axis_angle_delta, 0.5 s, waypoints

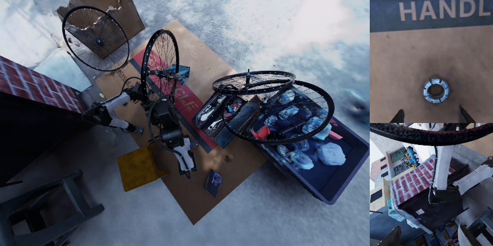R 110 -68 490, 22 93 -30, -51 -15 -85, 61. L 295 165 57, 19 -15 -97, -65 -76 -1, 56. Camera 2 -359 1003, 16 15 -98, 23 -97 -11

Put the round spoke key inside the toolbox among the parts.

right rotation: -0.99 0.05 -0.15 0.7; gripper: 6.0
left position: -0.2 -0.7 -4.6; rotation: -0.18 0.35 0.92 1.0; gripper: 5.6
